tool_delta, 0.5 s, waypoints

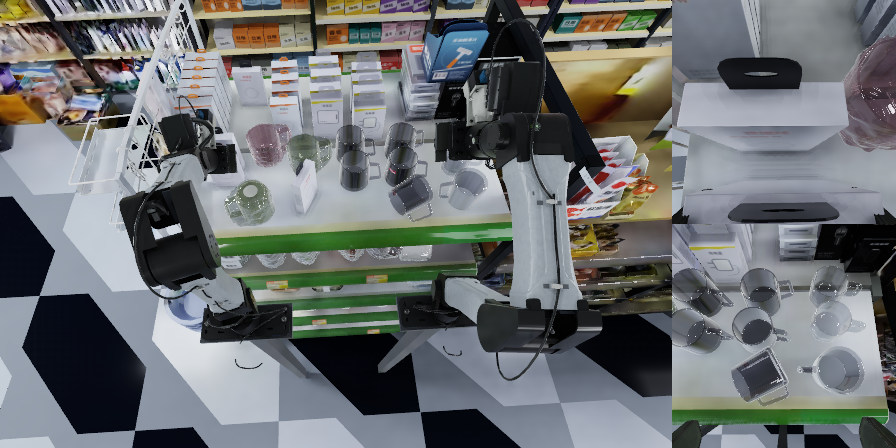R 239 531 461, -4 77 64, 100 1 6, 92. L -311 712 574, 1 72 69, 100 -1 0, 78. Camera 827, -1 88 47, 100 1 0

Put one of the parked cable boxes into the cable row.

R500499500500500500500 L572499429502503499494
